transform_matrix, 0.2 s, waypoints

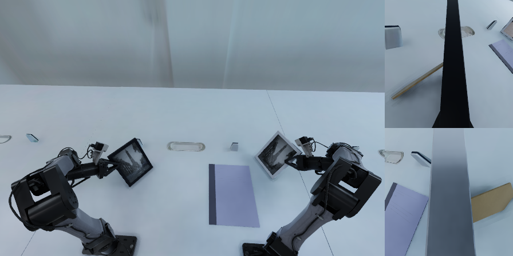R 359 -452 117, 48 58 -66, 37 -81 -45, 14. L 295 350 131, 54 -70 -47, -55 -71 43, 14. Camera -105 -30 828, 68 5 -73, 5 -100 -1
right matrix: 0.797 0.371 0.477 0.359 0.030 -0.813 0.582 -0.452 0.604 -0.449 -0.659 0.117; gripper: 0.014
left matrix: 0.635 -0.552 0.541 0.295 -0.026 -0.715 -0.699 0.350 0.772 0.430 -0.468 0.131; gripper: 0.014

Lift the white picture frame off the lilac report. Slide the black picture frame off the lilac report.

right matrix: 0.780 0.370 0.504 0.364 0.029 -0.827 0.561 -0.460 0.625 -0.423 -0.656 0.113; gripper: 0.000
left matrix: 0.630 -0.553 0.545 0.297 -0.024 -0.716 -0.698 0.353 0.776 0.427 -0.464 0.129; gripper: 0.000
